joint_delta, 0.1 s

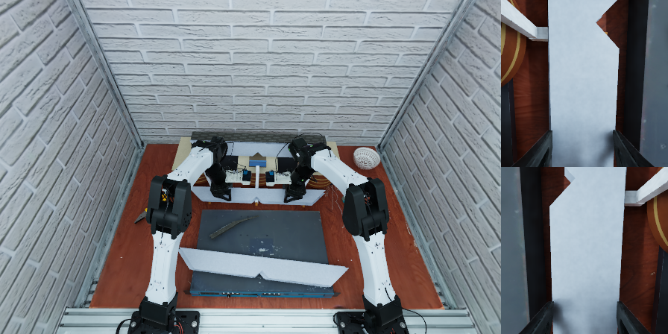R joints 22 134 117 -68 -18 -67, 422 -81 66, -4 33 -94, 100 -1 -5, 59. L joints -15 131 113 -69 18 76, 426 137 67, -4 -32 -95, -100 2 4, 59. Camera -118 64 890, 63 -1 -78, 0 -100 1

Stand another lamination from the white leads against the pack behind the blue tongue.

R503463484488503504483 L500462482487501501484
